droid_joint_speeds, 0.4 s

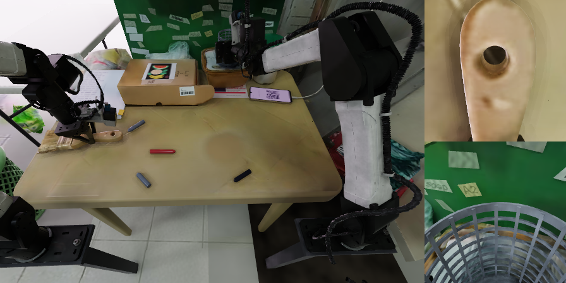R joints 23 130 92 22 6 1, 609 -116 142, 92 26 -28, 28 -96 1, 94. L joints -1 99 60 -51 8 81, 287 321 27, -1 -13 -99, -99 -13 3, 26. Camera -88 -24 492, 60 -4 -80, -3 -100 2

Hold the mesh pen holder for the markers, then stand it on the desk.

[0.00, 0.00, 0.00, -0.01, 0.01, 0.00, 0.00, -0.01, -0.01, 0.00, 0.00, 0.00, -0.01, 1.00]
